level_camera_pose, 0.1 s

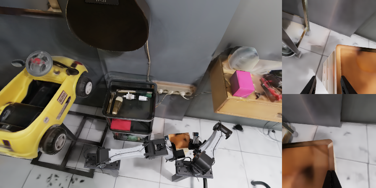R 432 1285 406, -10 65 75, 99 10 4, 3. L 234 1273 377, 6 66 75, 97 -22 12, 41. Camera 992, 1 83 56, 100 -1 0
R608821351490565575599510504003 L559818344506566575597478512041

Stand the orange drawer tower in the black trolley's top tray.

R604824348485569571598517504000 L558819344506566575597478512042
